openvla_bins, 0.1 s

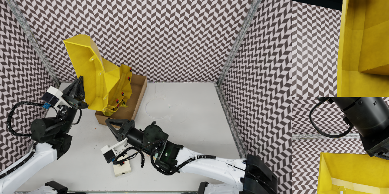R -131 94 609, -87 -42 25, 7 -61 -79, 14. L -223 -61 572, 39 -92 -9, 89 40 -22, 3. Camera 870, 0 -64 -77

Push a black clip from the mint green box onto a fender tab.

123 126 129 128 128 128 0 128 128 128 128 128 128 0
